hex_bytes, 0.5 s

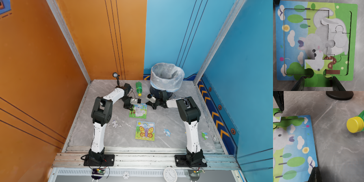R 92 880 573, -83 51 24, 28 -1 96, 0. L -45 851 515, 36 93 -6, -9 -3 -100, 41. Camera 897, 0 77 64, 100 1 0

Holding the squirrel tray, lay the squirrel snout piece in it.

800800800800800800FFF7A78008907EB8147F5991
